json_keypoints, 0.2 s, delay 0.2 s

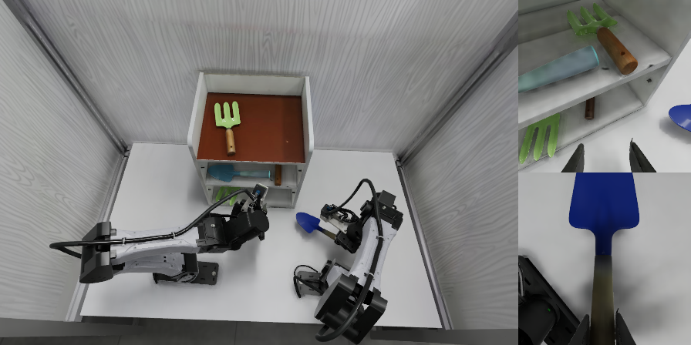R 126 -249 107, 9 23 -97, 82 -56 -6, 20. L 191 17 175, 79 -30 -53, -39 -92 -5, 37. Camera -155 0 976, 50 3 -87, 9 -100 2
{"right": {"points": [115.9, -277.4, 222.8, 109.6, -238.1, 107.8, 143.0, -260.9, 105.4]}, "left": {"points": [95.8, 53.1, 239.2, 179.6, -9.2, 173.7, 201.7, 43.2, 176.7]}}

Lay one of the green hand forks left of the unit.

{"right": {"points": [145.7, -298.2, 227.6, 159.9, -266.7, 111.3, 181.1, -295.3, 111.6]}, "left": {"points": [99.8, -23.0, 231.6, 213.6, -52.2, 194.5, 214.8, 3.3, 196.1]}}
